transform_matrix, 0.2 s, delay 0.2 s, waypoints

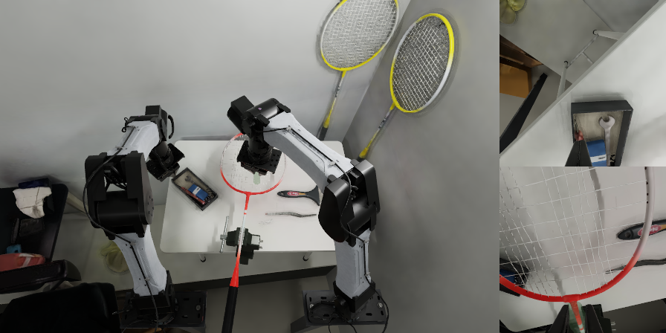R 331 -10 148, 7 0 -100, -35 -94 -2, 16. L 374 250 59, 6 -7 -100, 73 -68 9, 1. Camera -98 39 859, 53 -3 -85, -2 -100 3
right matrix: 0.934 -0.351 0.070 0.331 -0.352 -0.936 -0.004 -0.010 0.067 -0.021 -0.998 0.148; gripper: 0.016
left matrix: 0.685 0.726 0.055 0.374 0.728 -0.682 -0.067 0.250 -0.011 0.086 -0.996 0.059; gripper: 0.001

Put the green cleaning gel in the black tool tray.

right matrix: 0.932 -0.353 0.077 0.331 -0.354 -0.935 0.000 -0.010 0.072 -0.027 -0.997 0.151; gripper: 0.013
left matrix: 0.693 0.718 0.066 0.376 0.721 -0.690 -0.065 0.252 -0.001 0.093 -0.996 0.066; gripper: 0.003
